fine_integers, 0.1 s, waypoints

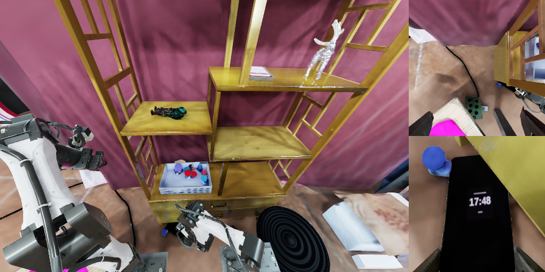R 210 72 33, 39 55 -74, 84 -54 4, 75. L 275 389 697, 49 1 -87, 1 -100 0, 92. Camera -83 0 1107, 78 -8 -62, -8 -100 4
21029,7211,3259,-23278,-12959,-9356,7493,27474,38911,69672,-30359,-113,-7951,9180

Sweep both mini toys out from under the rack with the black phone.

21012,8060,3743,-22963,-12976,-9442,3408,27473,38907,69684,-30356,-109,-7959,9180
